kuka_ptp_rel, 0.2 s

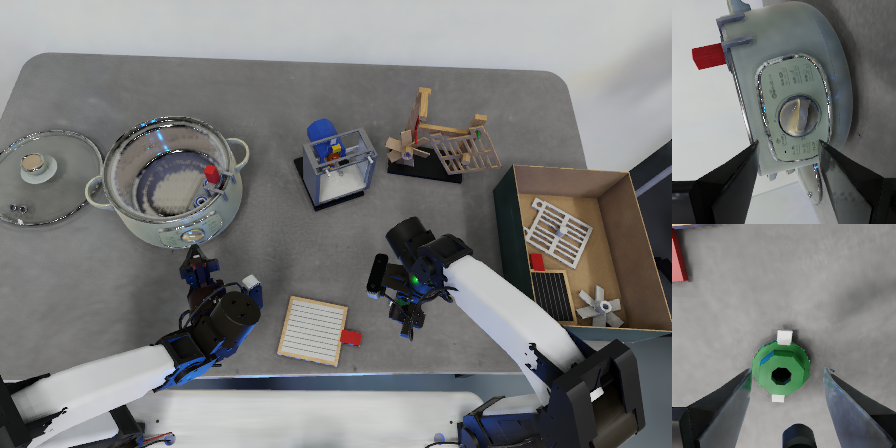R joints 28 88 58 -57 1 -44, 235 -188 47, 1 0 -100, 94 -33 1, 49. L joints -51 77 25 12 -67 59, 292 197 113, 90 34 -28, -30 3 -95, 43. Camera 15 -4 852, 42 -6 -90, -1 -100 6

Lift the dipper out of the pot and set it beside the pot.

R: PTP_REL {A1 0.07, A2 -0.26, A3 1.24, A4 -1.60, A5 0.01, A6 0.04}
R: GRIP(49.6)
L: PTP_REL {A1 4.12, A2 -6.67, A3 7.26, A4 -17.75, A5 9.76, A6 -14.72}
L: GRIP(43.7)
